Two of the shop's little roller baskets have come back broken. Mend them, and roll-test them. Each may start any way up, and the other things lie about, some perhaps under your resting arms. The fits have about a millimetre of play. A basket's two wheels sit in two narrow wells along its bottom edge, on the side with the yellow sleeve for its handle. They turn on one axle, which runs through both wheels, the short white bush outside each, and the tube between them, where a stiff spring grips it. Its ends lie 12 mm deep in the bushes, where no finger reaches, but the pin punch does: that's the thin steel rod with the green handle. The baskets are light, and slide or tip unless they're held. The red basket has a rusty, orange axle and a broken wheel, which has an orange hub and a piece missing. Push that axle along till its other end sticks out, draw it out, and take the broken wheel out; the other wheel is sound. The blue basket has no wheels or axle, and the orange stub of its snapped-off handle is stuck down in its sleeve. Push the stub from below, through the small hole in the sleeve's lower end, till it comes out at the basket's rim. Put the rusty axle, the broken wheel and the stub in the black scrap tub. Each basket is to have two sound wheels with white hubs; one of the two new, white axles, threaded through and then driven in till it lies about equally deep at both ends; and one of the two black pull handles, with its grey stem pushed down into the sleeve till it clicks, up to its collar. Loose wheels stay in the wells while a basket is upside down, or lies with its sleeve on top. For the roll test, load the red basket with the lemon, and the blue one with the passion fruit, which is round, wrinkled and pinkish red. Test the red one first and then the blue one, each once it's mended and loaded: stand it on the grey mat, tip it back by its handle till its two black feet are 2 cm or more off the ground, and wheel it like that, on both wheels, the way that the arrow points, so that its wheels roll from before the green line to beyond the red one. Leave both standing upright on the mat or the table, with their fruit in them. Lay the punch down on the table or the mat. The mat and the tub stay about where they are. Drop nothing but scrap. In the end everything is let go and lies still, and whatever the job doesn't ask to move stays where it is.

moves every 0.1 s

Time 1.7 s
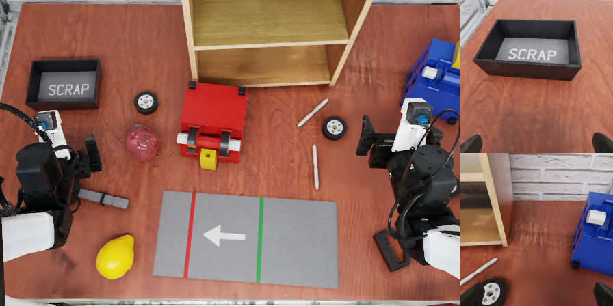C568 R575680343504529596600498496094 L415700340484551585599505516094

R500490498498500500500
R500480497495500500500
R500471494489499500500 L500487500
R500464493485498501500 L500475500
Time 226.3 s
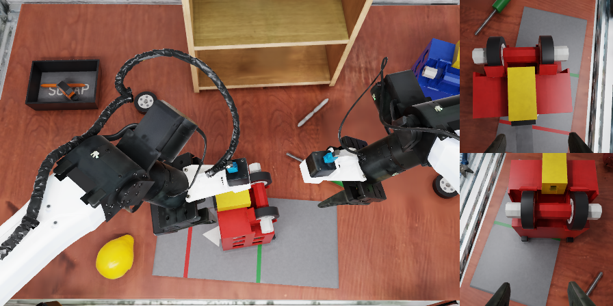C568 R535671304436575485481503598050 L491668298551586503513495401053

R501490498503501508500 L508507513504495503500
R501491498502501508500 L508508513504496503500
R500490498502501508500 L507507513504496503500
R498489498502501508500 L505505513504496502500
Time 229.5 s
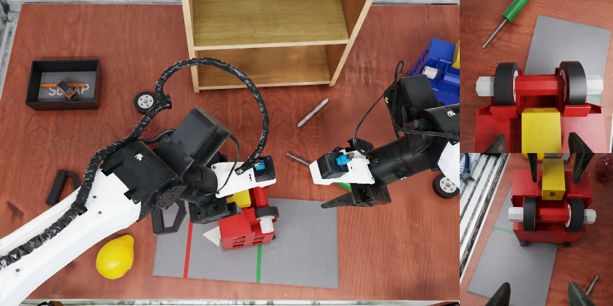C568 R535669303430570487482499598050 L501677303551586509516501401053

L500511497
L500508497
L499508496
L498508496
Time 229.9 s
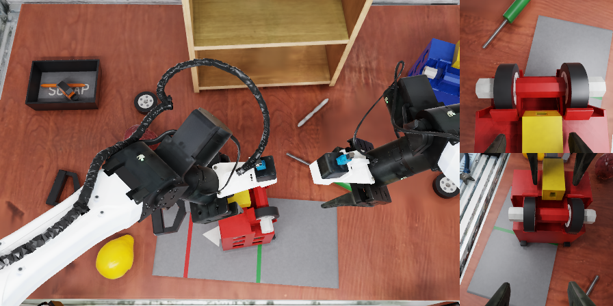C568 R535669303430570487482499598050 L501677304551586510516501401053

L498508496
L498507496
L499504498
L500502499
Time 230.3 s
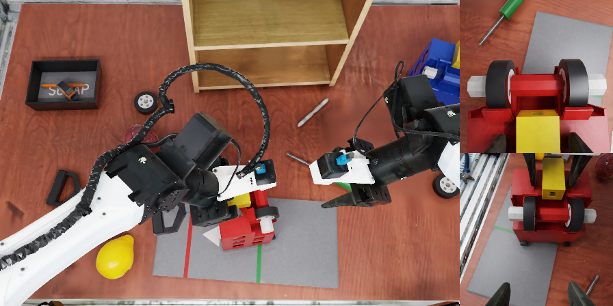C568 R536669303430570487482499598050 L501679303550586509516501401053

hold
hold
L499502499
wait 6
L499501499500500501460
L499501499500500501460
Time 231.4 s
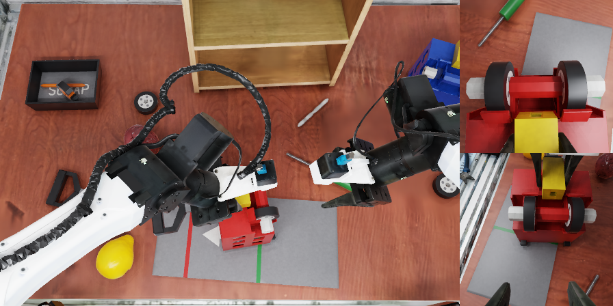C568 R536669303430570487482499598050 L502679303550586509516501401032

L498501500500499501467
L498501500499500501471
L498501500499500501471
L498501500500500501471
L498488500
L498475499
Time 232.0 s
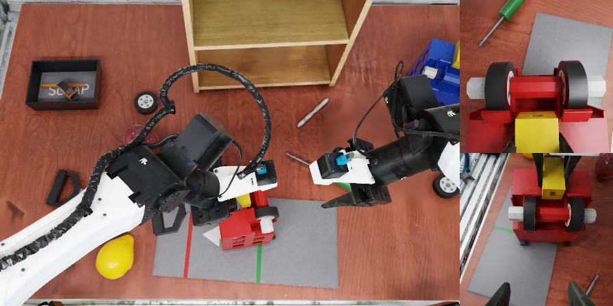C568 R536669303430570487482499598050 L501678303549587509516501401030

L497461499495495501490
L498449499491491499490
L502444501488486496490
L505445502486483493490
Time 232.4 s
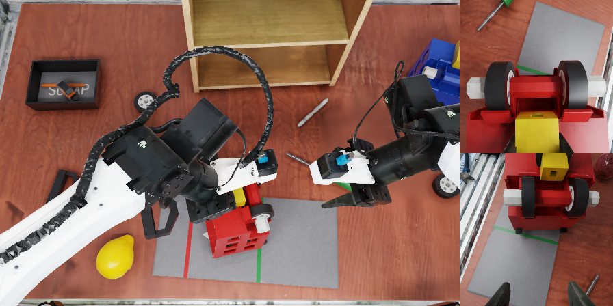C568 R536669303430570487482499598050 L499671301542591504525493403030

L504451500484482493490
L503457498482481493490
L504461496481480492490
L505462494481480491490
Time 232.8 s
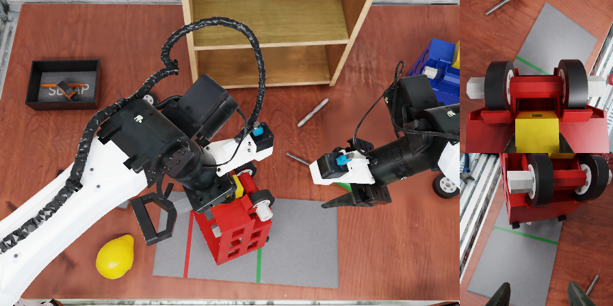C568 R536669303430570487482499598050 L497664302538592498544479413030

L506463494480480490490
L506464494480480490490
L507465495480480490490
L506467494480480490490
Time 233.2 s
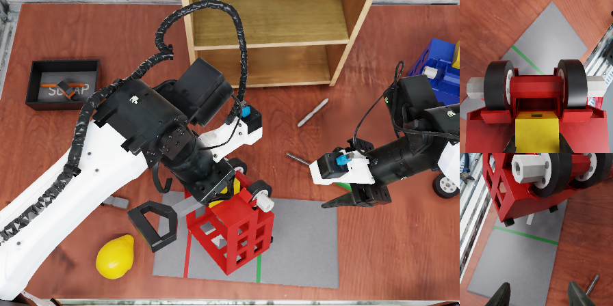C568 R536669303430570487482499598050 L496661301539592490562466429030

L507469493480480490490
L506470492480480490490
L507471492480480490490
L507471493480479489490
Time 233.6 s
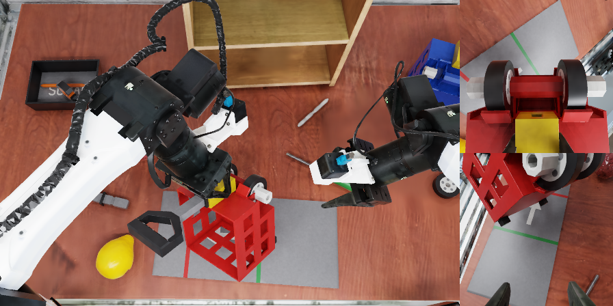C568 R536669303430570487482499598050 L494660301540590483575457450030

L508473493479479489490
L508474493479479489490
L508476493479479489490
L508477492478479489490
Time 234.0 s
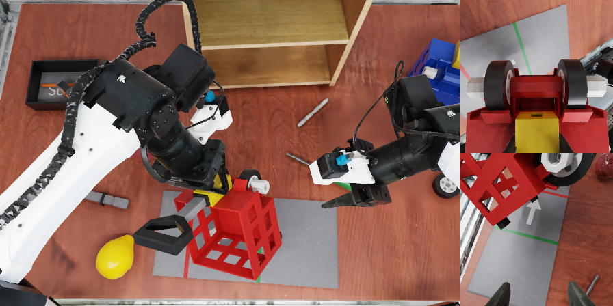C568 R536669303430570487482499598050 L493659300545587478583451475030

L508480492477479490490
L507483490476480490490
L507485490476480490490
L507486490476479490490
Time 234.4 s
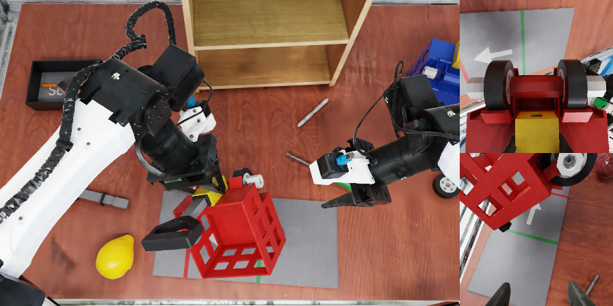C568 R536669303430570487482499598050 L492661299549583472587450502030

L508486492477479489490
L509484493478478488490
L510483493479478487490
L510481493480478487490
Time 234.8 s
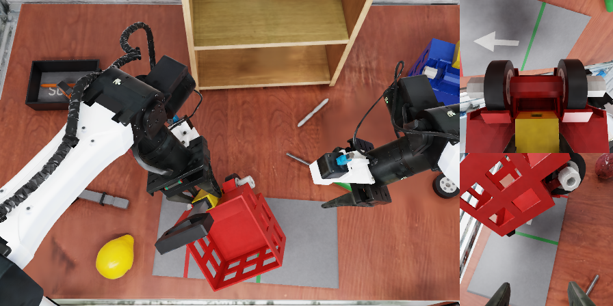C568 R536669303430570487482499598050 L490667298552579467585456530030

L510479493481478486490
L510477494481478486490
L510479494481478485490
L510480495480478485490
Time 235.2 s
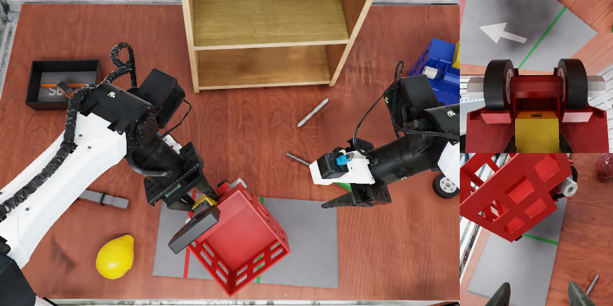C568 R536669303430570487482499598050 L489672297559574467576464555030

L510483496480478485490
L511483497481478485490
L511484498481478485490
L512484499481478485490
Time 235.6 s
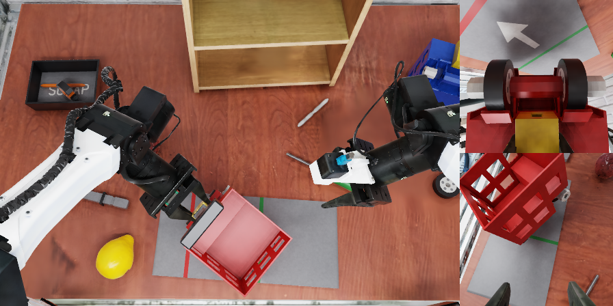C568 R536669303430570487482499598050 L488680295564570468562477575030

L512488501481478485490
L513490501482479484490
L513483502487484484490
L514479504489486483490
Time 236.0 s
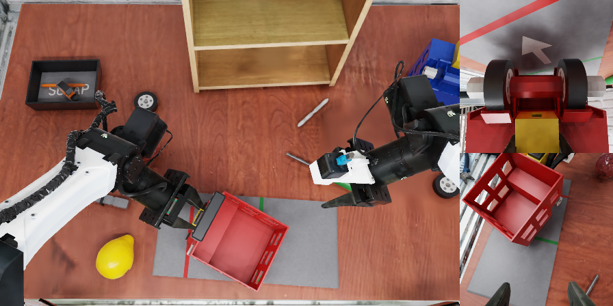C568 R536669303430570487482499598050 L487688294569566471545492589030

L515476506491488483490
L514478505492489483490
L512479504493491484490
L512478505495493485490
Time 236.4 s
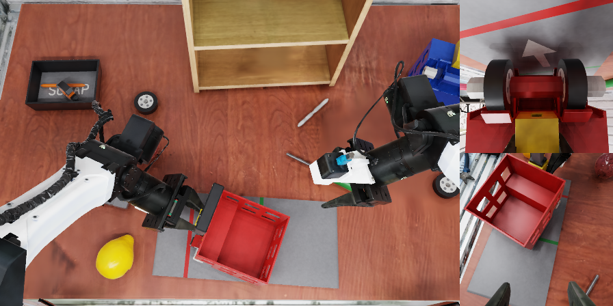C568 R536669303430570487482499598050 L488691294574562474535498594030

L511478506497494486490
L510479506497494487490
L509480505496494488490
L507482504496494489490
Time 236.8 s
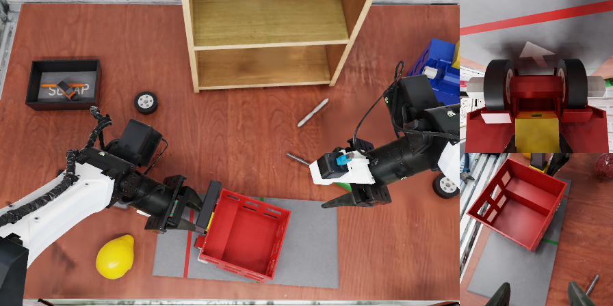C568 R536669303430570487482499598050 L489692294578558476530500595030

L507482504496495490490
L506481504497496491490
L505481504498497492490
L505480504498498492490
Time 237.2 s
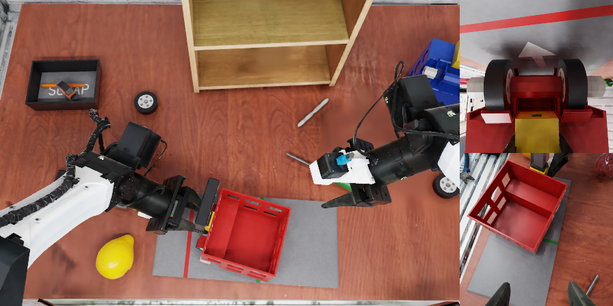C568 R536669303430570487482499598050 L489692294579557477527501596030

L505480504499499493490
L505480504499499493490
L505480504499499493490
L505480504499499493490
L505481503500500493490
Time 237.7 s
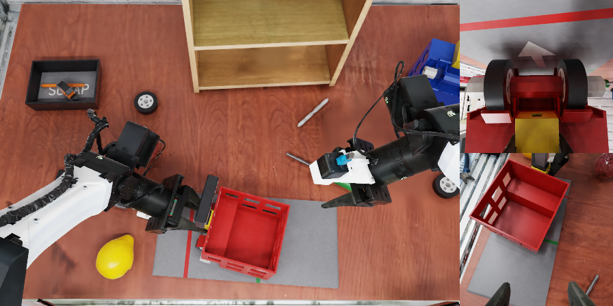C568 R536669303430570487482499598050 L489692295580556478525503597030

L506482502501501493490
L506484501501502493490
L505488499500502494490
L504493498499502495490
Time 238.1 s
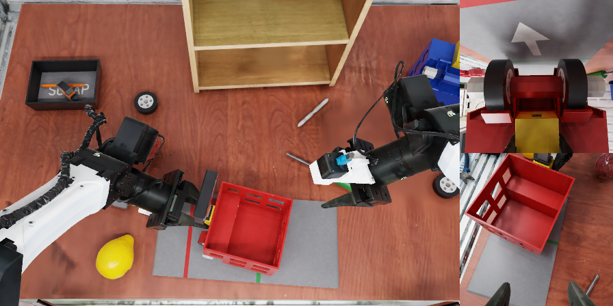C568 R536669303430570487482499598050 L490688296582553478525501597030

L502497498500501497490
L501499498
hold
hold
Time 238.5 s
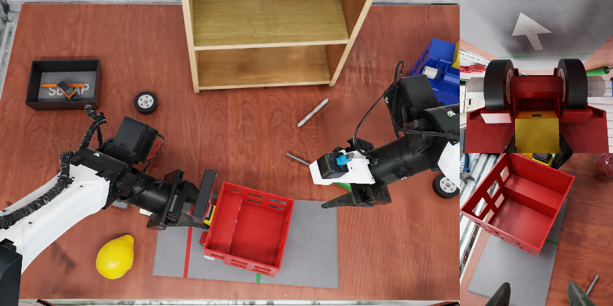C568 R536669303430570487482499598050 L490687295583552478525501597030

hold
L500502500
L499502499
L499502499
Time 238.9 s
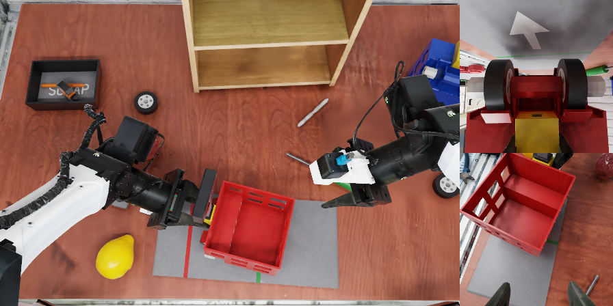C568 R536669303430570487482499598050 L490687296583551478525500597030

L499503498
L499502499
hold
hold
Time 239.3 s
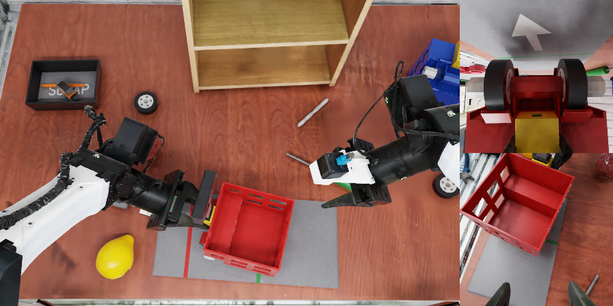C568 R536669303430570487482499598050 L490688295583551478525501597030

hold
L500507500
L500513501
L500512500
L500514501
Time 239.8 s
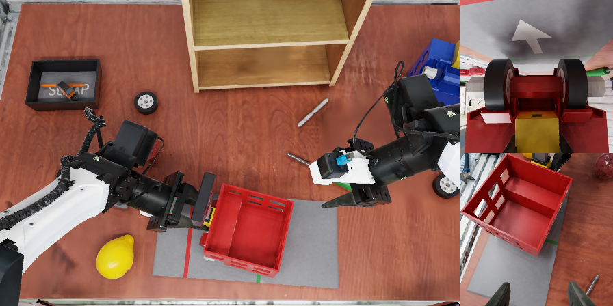C568 R536669303430570487482499598050 L490689295583551478526499597030

L500516502
L500518502498500502490
L500516501497500502490
L500515501498500502490
